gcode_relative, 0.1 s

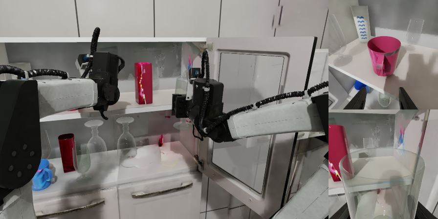R 397 -159 338, 99 -10 4, -10 -100 -2, 70. L 447 168 358, 88 43 -20, 44 -90 0, 46. Camera -268 93 528, 92 -25 -31, -26 -97 0

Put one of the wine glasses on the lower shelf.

T1 G91 G1 X1.4 Y1.4 Z-21.0 A0.1 B-0.6 C-0.5 S29.0
T2 G91 G1 X0.0 Y0.0 Z0.0 A0.0 B0.0 C0.0 S45.9
